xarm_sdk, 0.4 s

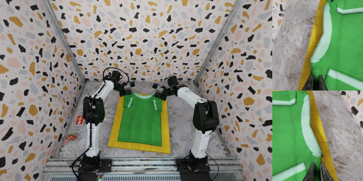R 463 -110 138, 34 62 -71, 93 -35 14, 11. L 485 93 143, 17 -69 -71, -98 -9 -15, 11. Camera -124 60 878, 65 -2 -76, -1 -100 1
right.set_servo_cartesian([463.4, -110.4, 138.3, 168.9, -43.6, 77.3])
right.set_gripper_position(102)
left.set_servo_cartesian([485.3, 92.6, 143.3, -167.9, -43.6, -93.4])
left.set_gripper_position(102)

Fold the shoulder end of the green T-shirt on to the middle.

right.set_servo_cartesian([404.5, -106.2, 235.6, 156.0, -50.9, 94.4])
right.set_gripper_position(0)
left.set_servo_cartesian([426.0, 95.7, 235.8, -158.9, -49.2, -106.1])
left.set_gripper_position(0)
